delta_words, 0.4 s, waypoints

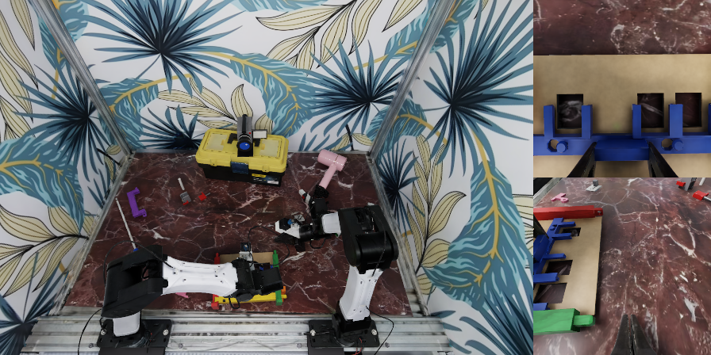R 56 868 397, -86 50 -1, -1 0 100, 0. L -50 871 265, -3 90 43, 100 0 6, 43. Camera 898, 1 79 62, 100 -2 0

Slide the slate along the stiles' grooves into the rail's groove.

R right 0 cw 1 open 1 L left 2 up 1 near 2 tipaway 0 close 11
